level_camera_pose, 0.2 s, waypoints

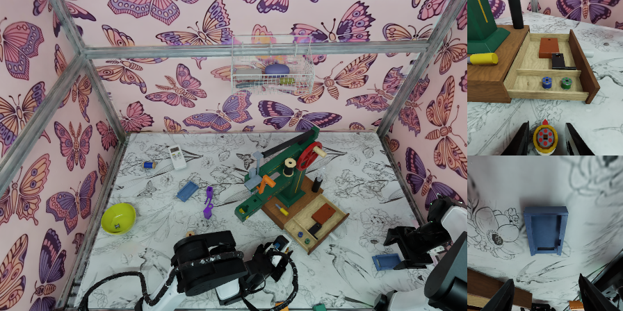R 456 811 281, -26 97 -1, 7 0 -100, 64. L 150 856 320, 71 31 63, 67 0 -75, 38. Camera 880, -1 77 64, 100 2 0
R614703320474597499507500400064 L537714330571531563567500425038

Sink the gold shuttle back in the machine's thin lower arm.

R614703320474597499507500400065 L537714330570532563567500426038
